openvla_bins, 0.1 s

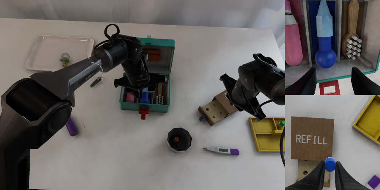R 301 30 664, 20 37 91, 50 75 -42, 14. L 8 -6 706, 23 54 81, 97 -6 -24, 46. Camera 693, 1 -50 -87

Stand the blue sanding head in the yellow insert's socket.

138 128 126 128 127 128 0 128 128 128 128 128 128 115
